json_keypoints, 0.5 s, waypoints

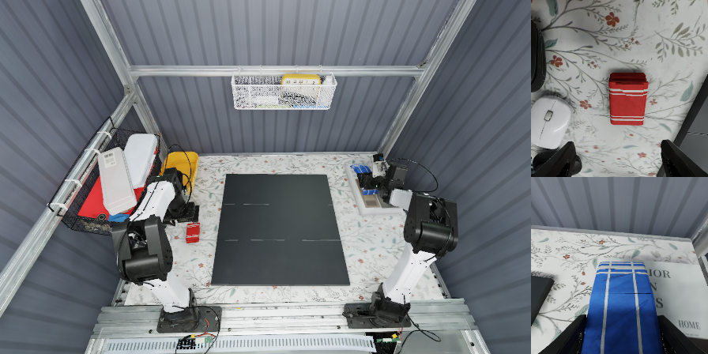R 526 -396 103, 85 10 -51, 12 -99 0, 61. L 307 363 94, 0 4 -100, 12 -99 -4, 78. Camera -113 67 887, 63 -2 -78, -2 -100 1
{"right": {"points": [423.5, -408.2, 165.0, 520.9, -355.9, 103.1, 530.5, -436.7, 103.3]}, "left": {"points": [307.3, 358.0, 213.7, 313.2, 314.9, 91.6, 301.6, 411.8, 95.9]}}

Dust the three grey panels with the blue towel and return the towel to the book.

{"right": {"points": [451.5, -384.5, 154.3, 515.7, -296.0, 92.1, 557.6, -357.8, 92.4]}, "left": {"points": [307.4, 358.2, 213.9, 313.7, 314.5, 92.0, 301.9, 412.0, 96.1]}}
